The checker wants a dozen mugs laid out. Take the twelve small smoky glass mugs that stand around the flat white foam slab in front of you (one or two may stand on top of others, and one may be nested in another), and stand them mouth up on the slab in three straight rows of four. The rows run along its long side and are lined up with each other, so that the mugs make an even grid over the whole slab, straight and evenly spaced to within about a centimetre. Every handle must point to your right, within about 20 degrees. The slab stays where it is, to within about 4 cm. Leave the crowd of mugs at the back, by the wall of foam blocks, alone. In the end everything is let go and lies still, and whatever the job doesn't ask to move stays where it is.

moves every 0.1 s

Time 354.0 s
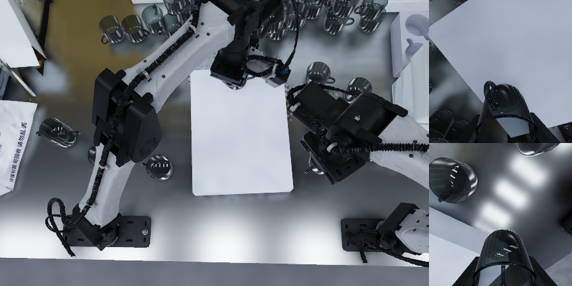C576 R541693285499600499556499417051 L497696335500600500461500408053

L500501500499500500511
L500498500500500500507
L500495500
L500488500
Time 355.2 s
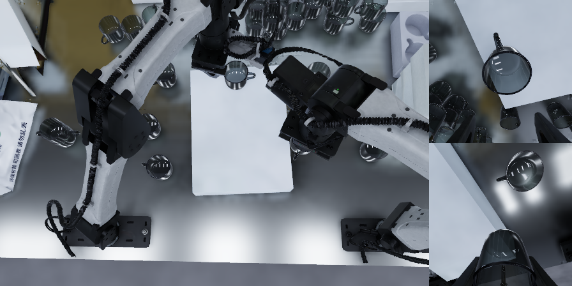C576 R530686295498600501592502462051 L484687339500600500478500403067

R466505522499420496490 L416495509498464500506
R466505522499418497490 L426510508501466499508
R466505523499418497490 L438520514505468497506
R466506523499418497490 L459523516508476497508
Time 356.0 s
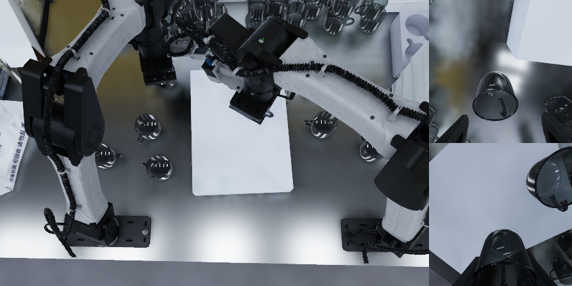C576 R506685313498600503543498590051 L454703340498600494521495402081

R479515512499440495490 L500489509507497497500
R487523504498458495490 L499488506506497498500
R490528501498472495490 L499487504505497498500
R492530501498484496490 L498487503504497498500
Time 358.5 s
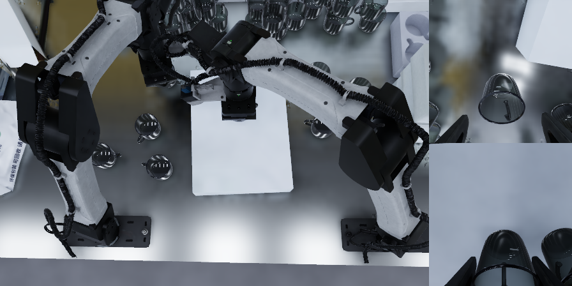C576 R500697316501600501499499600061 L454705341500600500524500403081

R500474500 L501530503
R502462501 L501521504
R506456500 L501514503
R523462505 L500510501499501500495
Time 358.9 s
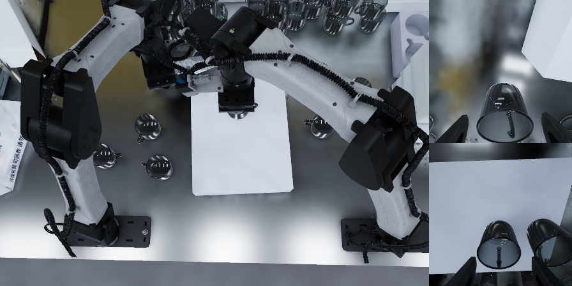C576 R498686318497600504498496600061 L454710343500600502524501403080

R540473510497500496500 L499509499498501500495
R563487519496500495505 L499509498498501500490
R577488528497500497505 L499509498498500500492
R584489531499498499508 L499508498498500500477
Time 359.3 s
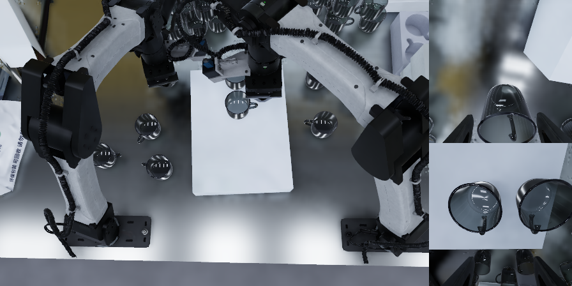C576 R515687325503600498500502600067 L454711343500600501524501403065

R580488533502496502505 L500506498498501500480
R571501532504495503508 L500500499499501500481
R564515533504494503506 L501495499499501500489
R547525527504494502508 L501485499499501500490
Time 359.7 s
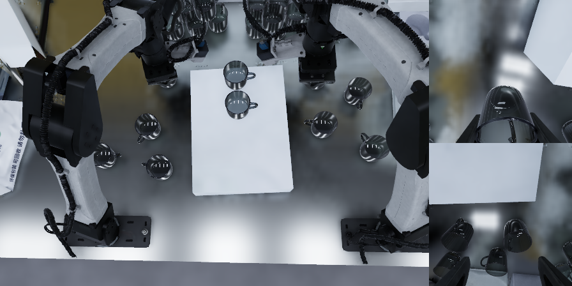C576 R540692335503600496500504600077 L454711342500600500524500403052

R532527523506494502505 L500475499499500500490
R515519516506495502500 L501459499
R504511512506496502500 L501448499
R501500511506498502500 L500449497
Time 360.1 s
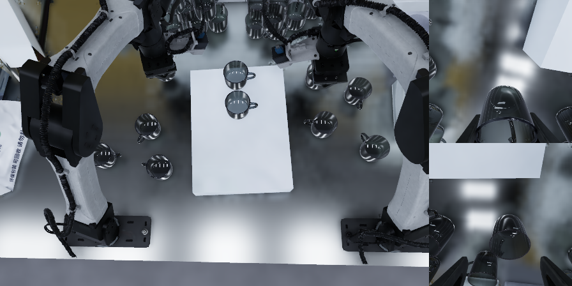C576 R546700338502600498496502600080 L454704344500600501524501403052

R501497508504499502500 L498455493
R502495505 L497467490
R503494503 L498475491
R503494502 L499480493
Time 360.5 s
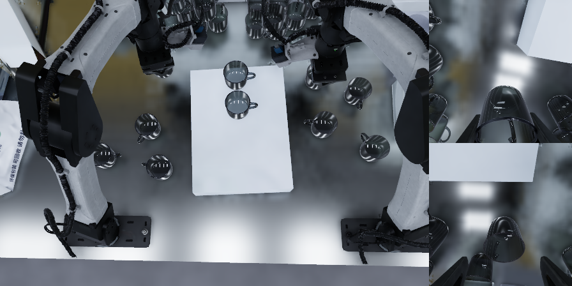C576 R545701340502600500494500600080 L454699343499600498524498403052

R503494501 L500480496
R502494501 L500480498
R502494501 L500480499
R502494501 L501482499503500499490
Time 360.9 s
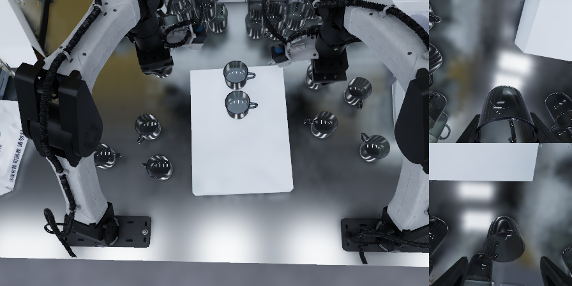C576 R545701340502600500494500600080 L454697343499600498524498403052

R502494500 L500486498
R501494500 L500488498
R500494500 L501492500
R499495500 L501497500
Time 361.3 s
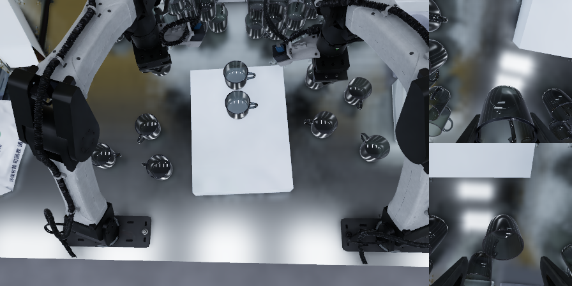C576 R546700340501600501495499600080 L453694342500600500524500403052

R499496499
R500497499 L501502501
L501502501
L501502501
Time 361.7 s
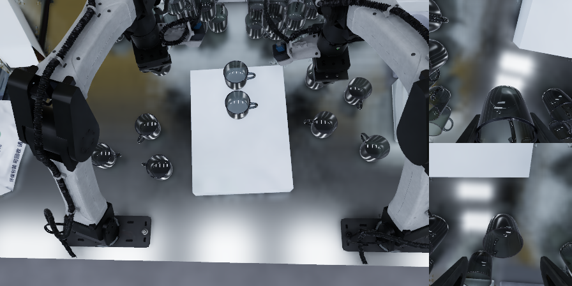C576 R546700340501600501495499600080 L453693342500600500524500403052

L501502501
hold
hold
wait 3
R500504502 L502496500500495499490
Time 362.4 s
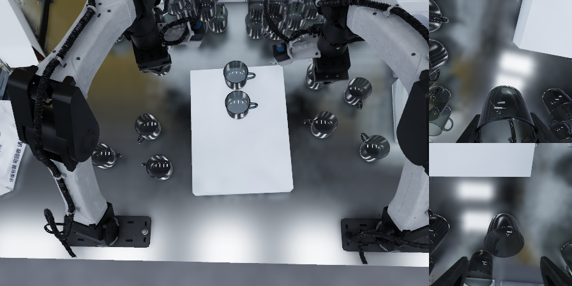C576 R546699340501600501495499600080 L453693342500600500524500403052

R500508502 L503491500500490499490
R500516502 L507486498500474499490
R500524503 L511483495499461499490
R500531502 L515488490498446499490
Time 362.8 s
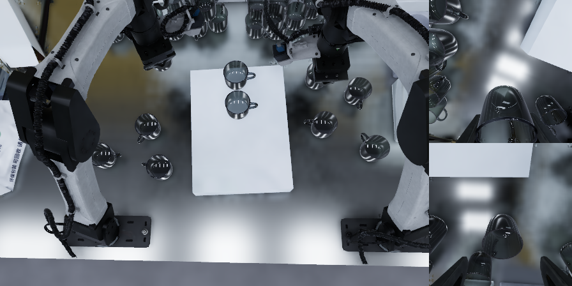C576 R546701340501600501495499600080 L455690343501600502547502412052

R500536501 L518494487497437499490
R500533502 L518498486496430499490
R500530502 L517498487497426499490
R500526502 L517498489498424499490
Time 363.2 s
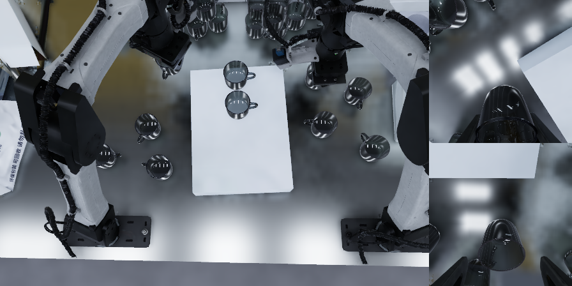C576 R546704340500600503495497600080 L461689340500600501590500457052

R500524500 L518498489498423499490
R500522499497500499495 L518498489498423499490
R501522498497500499495 L518498490498423499490
R501522497497500498490 L518498490498423499490
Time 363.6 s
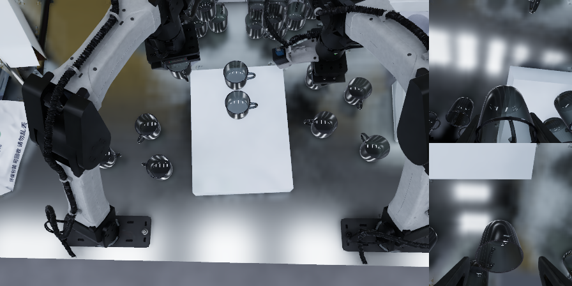C576 R546705341500600504495496600074 L468689337500600501596500527052

R501522498497500498493 L518498491498423499490
R501520497497500498477 L517499490498425499490
R501515498498500499480 L516501490497428499490
R501504499499500499481 L513505491497441500490
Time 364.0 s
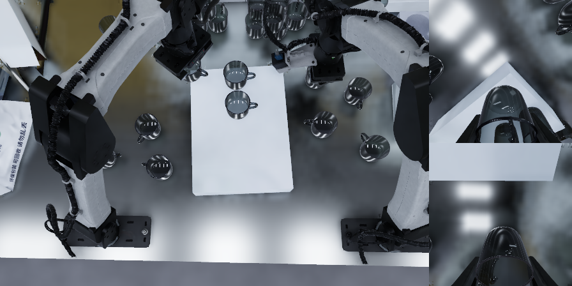C576 R546709340501600501495499600052 L474688335501600502558498582052

R500495500500500500488 L511508493497452500490
R500485500500500499489 L509514496497468501490
R500475500500500500489 L508521498497480501490
R500460500 L509526499497489501490
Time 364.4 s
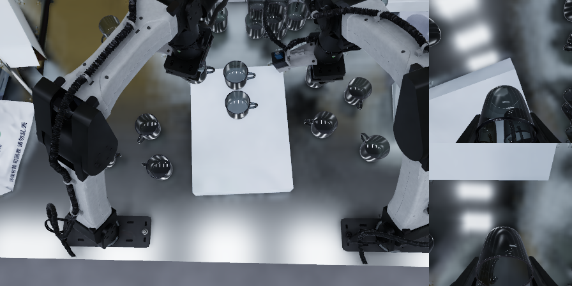C576 R546708341501600501495499600052 L477689334501600503530497595052

R500447499 L509530498497494501490
R501448497 L508529497496497502490
R503454493 L506527498496498502490
R504466490 L504523498496498502490
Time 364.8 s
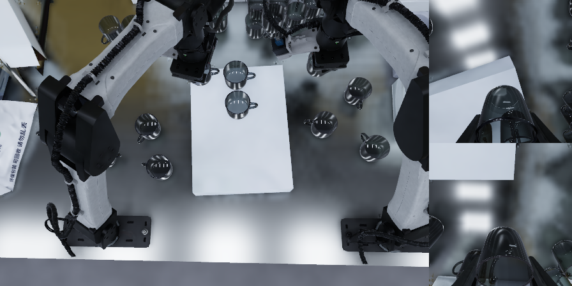C576 R545698342501600502495498600052 L479691335502600504527496596052

R503474490 L502521497496499502490
R503479492 L501521496495499503490
R502479495 L501520496495499503490
R501479497 L501520496495499503490
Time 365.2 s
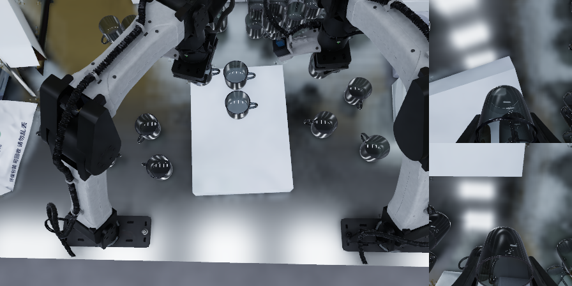C576 R546697341502600499495501600052 L479693335501600503526497596052

R501479497 L500517496496500502490
R501481498 L500510497
R500484499 L500503499
R500490499
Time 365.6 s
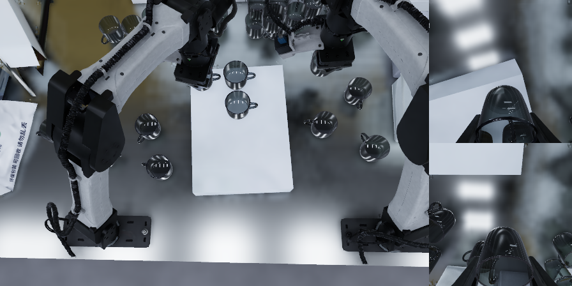C576 R546692340501600501495499600052 L479697334500600500526500597052

R500497500
hold
R500503501
R500503501
R500502501
R500502501
R500502501
R500502501
R500503501
R500502500
R497500500 L500500500500500500514
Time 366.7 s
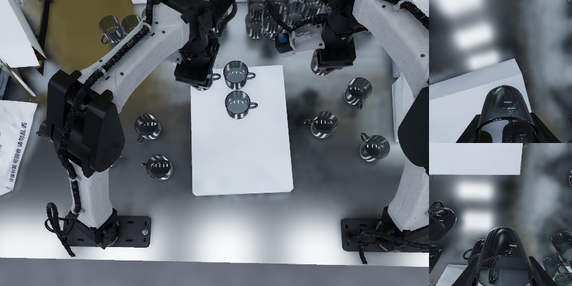C576 R546691340501600501495499600052 L479697334500600500526500597053

R495498499500498499490 L500500500500500500511
R488492498500495499490 L500497500500500500507
R482487496499493499490 L500494500
R472488492499488499490 L500487500
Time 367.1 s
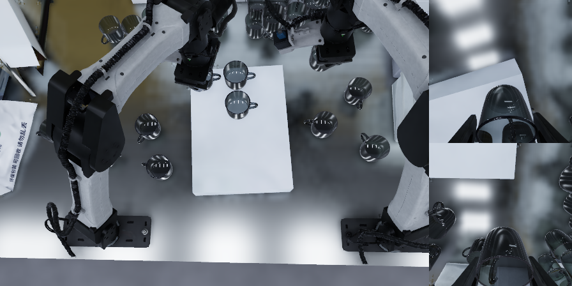C576 R544687341500600504492496600052 L479697334500600500526500597063

R465495487497484498490 L500479500
R460504484495482497490 L494467498500499500500
R458509484495480497490 L487461494499498501500
R461511486495482497490 L467464485498494502500
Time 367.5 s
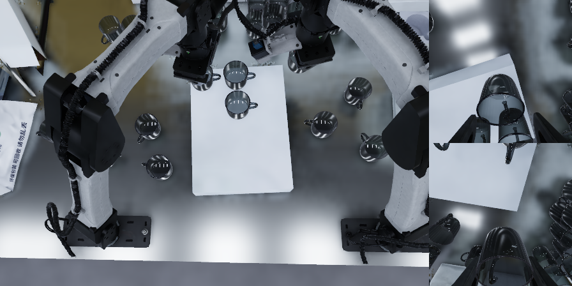C576 R531684338499600505474495597052 L479690334501600501526499597063

R465511487496483497490 L451465479498491502500
R472512490496486497490 L430471474499488501505
R478514491497489497490 L420475471500486500505
R485518493496492497490 L419481470501486500508
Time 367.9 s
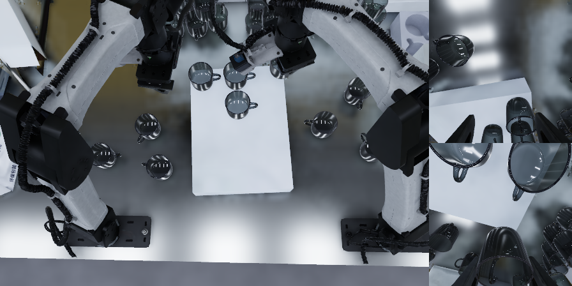C576 R523685335499600504462496592052 L459685327499600498511502599068

R489520496497495497490 L423487473502487500505
R490523499497497498490 L426491475503488500508
R490525500498497498490 L427494477503489499506
R489526501498497498490 L427497478504490500508
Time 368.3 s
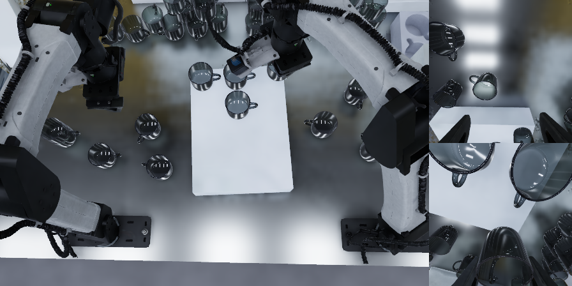C576 R521687335499600503460497592052 L434684318500600496493504600077

R488527501498498498490 L428501478505491500506
R489527500497498498490 L429506477505492500500
R490525500498498498490 L428508478505492501500
R492522499498498498490 L434510481505493501500
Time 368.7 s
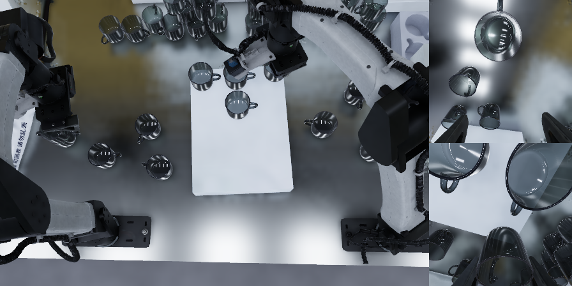C576 R520690336500600503460497592052 L409688310502600495476505597081

R492520498498498498490 L439510483505495502500
R493520497498498498490 L456509489505498502500
R494520497497498498490 L469507494505501503500
R494519497497499498490 L484505498504503502500
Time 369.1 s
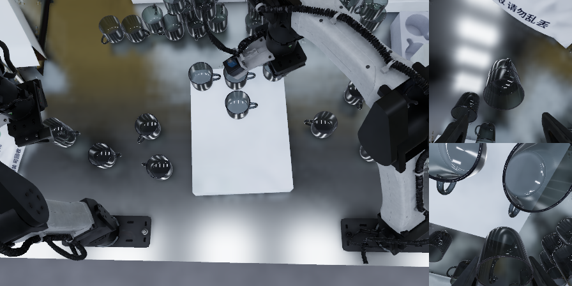C576 R519690337499600503460497591052 L396692305502600497469503595081

R494519497497499498490 L492504500503503502500
R495516497498499498490 L494501500503502502500
R497510498 L496500500
R499503500 L496499499
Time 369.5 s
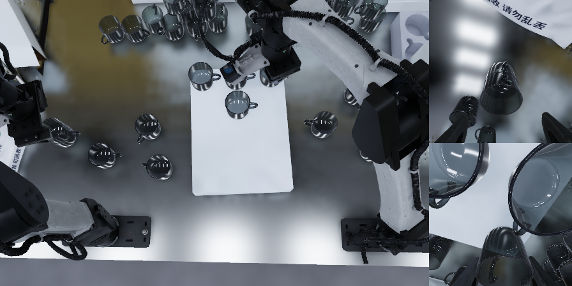C576 R518695336501600501458500591052 L395694306501600499471502596081

L496498499
L497498499
L497497498
L497497498
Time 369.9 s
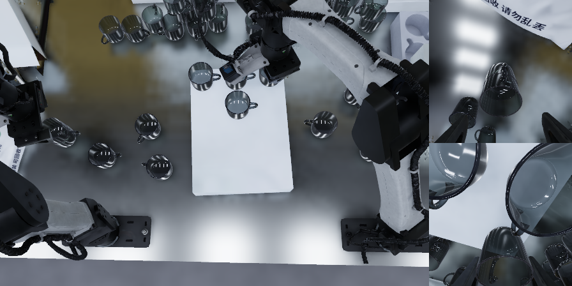C576 R518695336501600501458499591052 L395694306501600499471501596081

L498497499
L498496500
L499497500
L499498500
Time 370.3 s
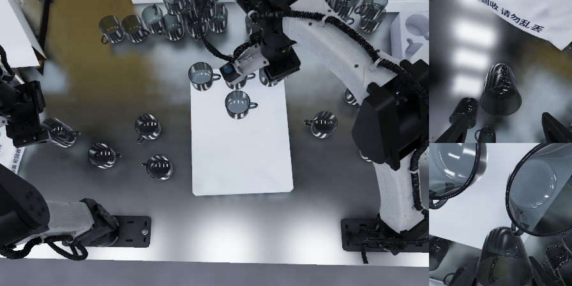C576 R518695336501600501458499591052 L394693305500600500472500596081

hold
hold
hold
R501499499500500500514 L501504498
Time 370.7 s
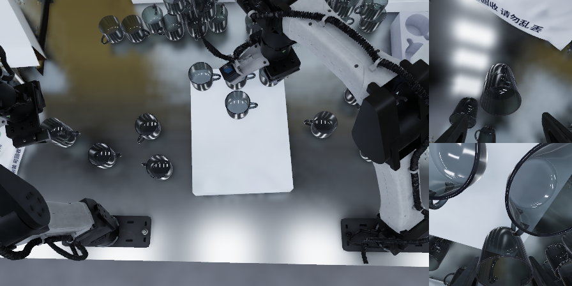C576 R518695336501600501458499591053 L394693305500600500472500596081

R501499499500500500510 L503508497
R500497500500500500507 L503514497
R500493500 L501518500
R500485500 L500521502
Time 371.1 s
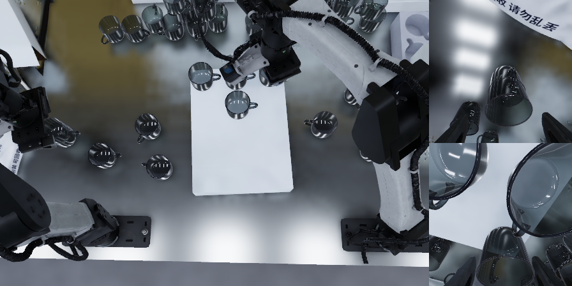C576 R518695336501600501458499591062 L395698303501600499472501596081

R500477500 L499522504
R505466499500505500500 L499518505
R510461497499510500500 L498515506
R527466492498526499500 L498510505
